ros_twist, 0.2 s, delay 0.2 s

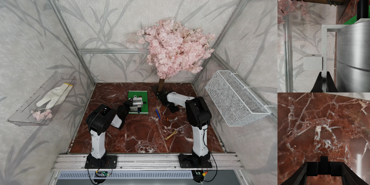R 382 -272 61, 15 -70 -70, -97 -22 1, 54. L 434 117 114, 93 -37 -7, -8 -1 -100, 8. Camera -54 58 797, 64 0 -77, -1 -100 0

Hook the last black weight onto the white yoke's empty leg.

right_twist: {linear: {x: 0.027, y: 0.059, z: 0.103}, angular: {x: 0.08, y: -0.11, z: 0.76}}
right_gripper: {position: 0.012}
left_twist: {linear: {x: 0.000, y: 0.000, z: 0.000}, angular: {x: 0.00, y: 0.00, z: 0.00}}
left_gripper: {position: 0.000}
